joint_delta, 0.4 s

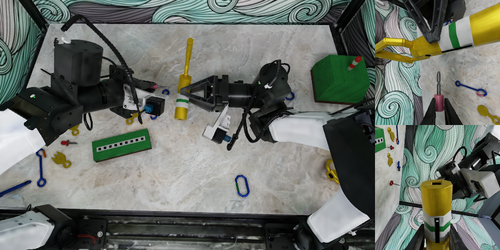R joints 24 103 44 67 -66 -100, 299 -1 222, -1 100 6, -29 -6 96, 28. L joints -28 73 57 -21 16 79, 316 85 225, 54 -61 -58, -65 13 -75, 11. Camera -2 -18 698, 42 3 -91, 2 -100 -2

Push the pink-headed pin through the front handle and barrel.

R500500500500500500472 L503501517506504506489
